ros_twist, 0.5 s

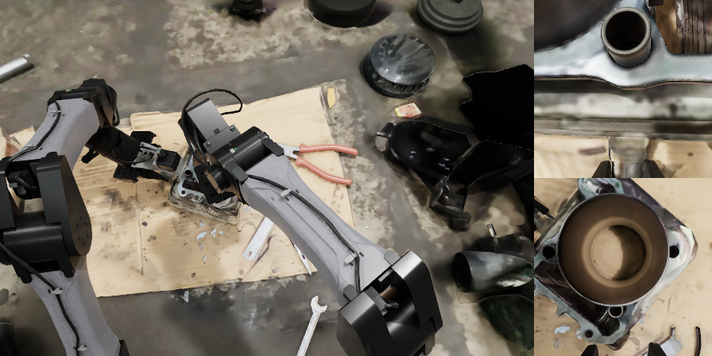R 355 84 137, 32 18 -93, 49 -87 0, 34. L 401 232 35, 0 -53 -85, -97 21 -12, 23. Camera 60 -12 821, 40 3 -91, 8 -100 0

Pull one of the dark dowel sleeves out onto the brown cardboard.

right_twist: {linear: {x: 0.007, y: 0.006, z: -0.005}, angular: {x: 0.00, y: 0.00, z: 0.00}}
right_gripper: {position: 0.033}
left_twist: {linear: {x: 0.000, y: 0.000, z: 0.000}, angular: {x: 0.00, y: 0.00, z: 0.00}}
left_gripper: {position: 0.000}
